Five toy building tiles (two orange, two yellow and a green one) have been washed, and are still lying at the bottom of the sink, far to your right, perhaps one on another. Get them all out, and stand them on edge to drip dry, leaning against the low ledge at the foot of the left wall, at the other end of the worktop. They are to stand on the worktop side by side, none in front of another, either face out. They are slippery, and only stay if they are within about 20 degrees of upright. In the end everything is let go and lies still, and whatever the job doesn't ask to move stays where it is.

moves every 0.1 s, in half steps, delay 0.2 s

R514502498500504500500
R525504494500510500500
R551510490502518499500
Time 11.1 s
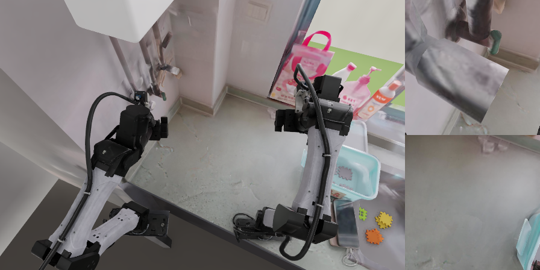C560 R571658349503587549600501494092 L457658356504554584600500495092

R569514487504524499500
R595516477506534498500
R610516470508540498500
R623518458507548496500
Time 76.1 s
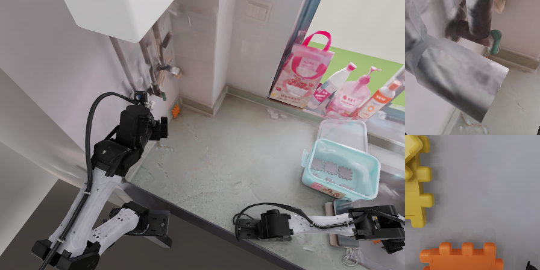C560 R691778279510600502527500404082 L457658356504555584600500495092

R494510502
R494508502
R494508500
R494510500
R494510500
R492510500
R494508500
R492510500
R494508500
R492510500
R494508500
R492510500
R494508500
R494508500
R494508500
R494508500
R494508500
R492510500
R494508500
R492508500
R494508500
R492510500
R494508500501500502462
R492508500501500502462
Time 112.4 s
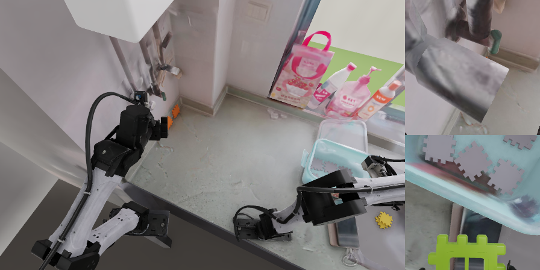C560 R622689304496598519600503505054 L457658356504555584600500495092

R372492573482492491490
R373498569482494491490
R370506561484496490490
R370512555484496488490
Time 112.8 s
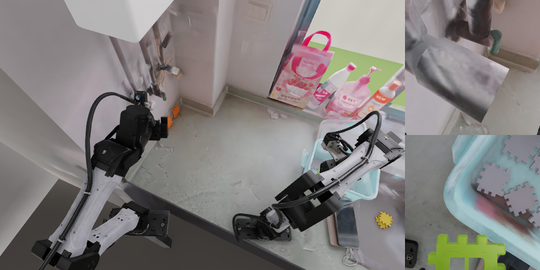C560 R600690320496600508598502521054 L457658356504555584600500495092

R370520547486498488490
R373528544488498487490
R373536537490500487490
R375544535488500487490
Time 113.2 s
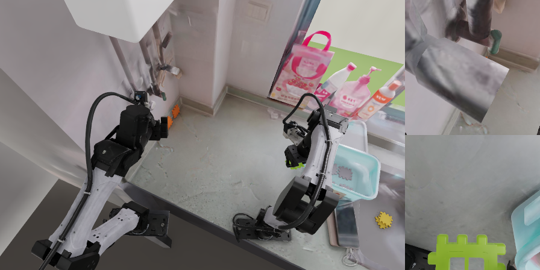C560 R576694332499600497594502535054 L457658356504555584600500495092

R374552533488500487490
R376554532488498489490
R382550531490498488490
R389544533491498490490
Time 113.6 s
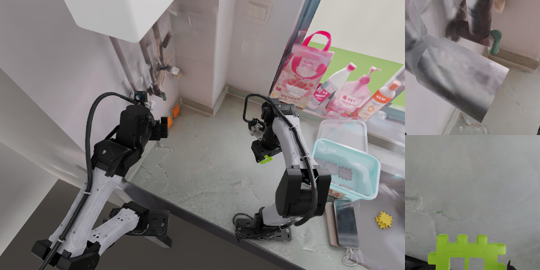C560 R552704339505599488589501545054 L457658356504555584600500495092

R405538538500500494490
R418538538505500496490
R443544520506504500490
R459550511507504502490
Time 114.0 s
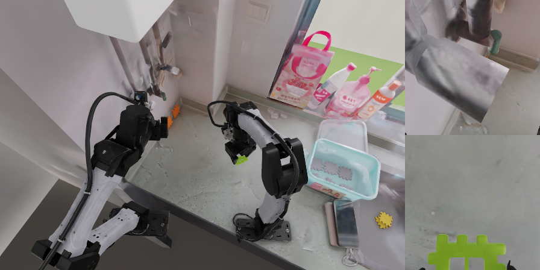C560 R534715343511597479586501551054 L457658356504555584600500495092

R485542498506506500490
R501536483
R506518486
R503502491
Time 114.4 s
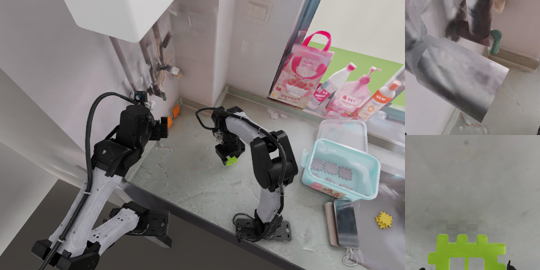C560 R529724344512598482587499550054 L457658356504555584600500495092

R503496495
R503494497
R503494497
R503494497
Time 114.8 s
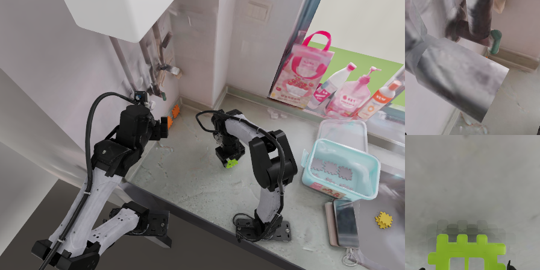C560 R529725344512598481587499549054 L457658356504555584600500495092

R503494497
R503494497
R503494497
R503494497
R502492499
R501490502
R501490502
R501490502
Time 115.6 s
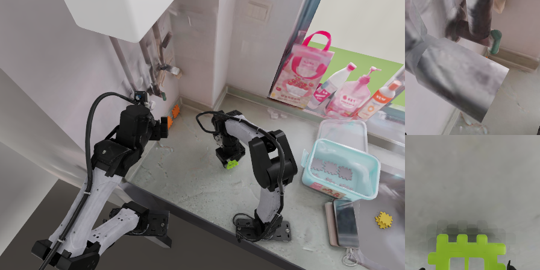C560 R529726343512597480587499549054 L457658356504555584600500495092

R499490503
R499488504
R499488504
R499488504
R499488504
R499488504
R499488504
R499492504
R501496502
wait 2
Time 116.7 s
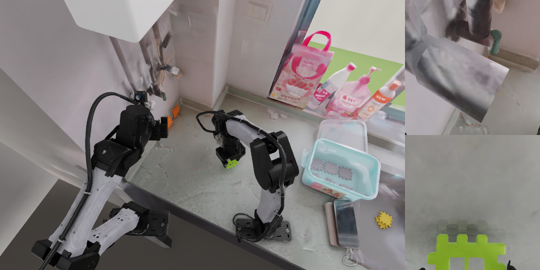C560 R529725343512598482587499549054 L457658356504555584600500495092

R499506498501500502509
R501512497
R503520491
R505524488
R505526488
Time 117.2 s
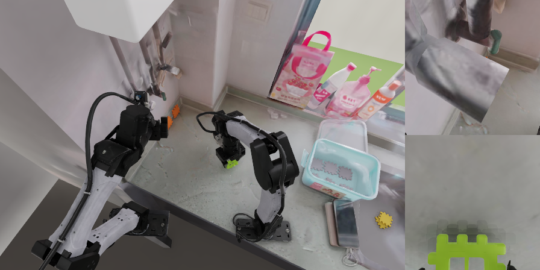C560 R529726343511598483587499549055 L457658356504555584600500495092

R506530486
R507538483493500498500
R509546481491500499500
R511550480491498497500
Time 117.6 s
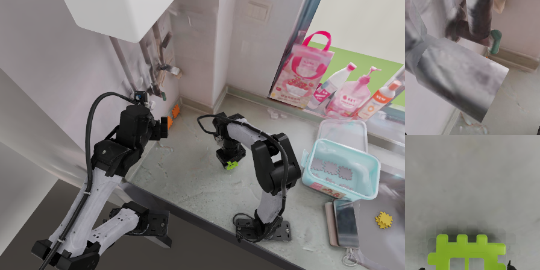C560 R529727343510599487587498549055 L457658356504555584600500495092

R512552477489498497500
R511544480488498495500
R511536480488498495500
R509532481486500496500
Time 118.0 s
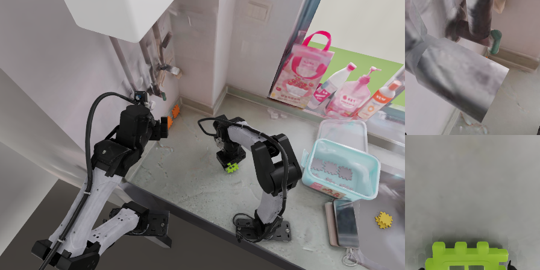C560 R530730342509599488587498549055 L457658356504555584600500495092

R509532482486500496500
R509530482486498496500
R509530482486498496500
R509530482486498496500
R509530482486498496500
R509530482486498496500
R509526482488500495500
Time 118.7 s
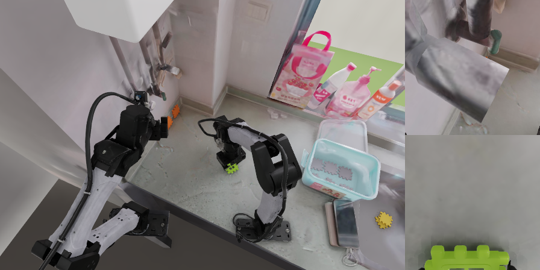C560 R530731342509599488587498549055 L457658356504555584600500495092

R507524483489500497500
R507524483489500497500
R507512483491498497490
R507498483493496498490
R506472486498494501490
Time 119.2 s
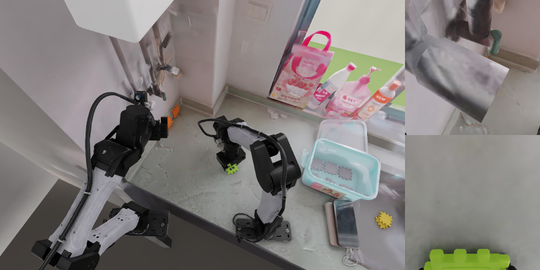C560 R530731342509599487587498549054 L457658356504555584600500495092

R503444489504492505490
R484426503515488514490
R467416521526486523490
R441434533531482532490
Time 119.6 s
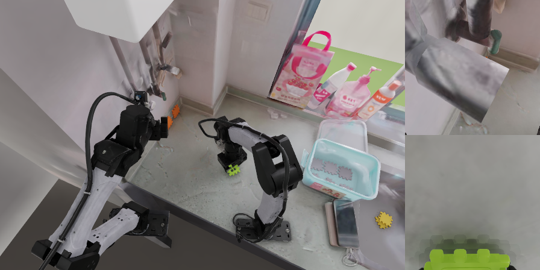C560 R531726340509599488586499551054 L457658356504555584600500495092

R423450541535478537490
R401464545538474543490
R396472536537472545490
R397480526533472544490
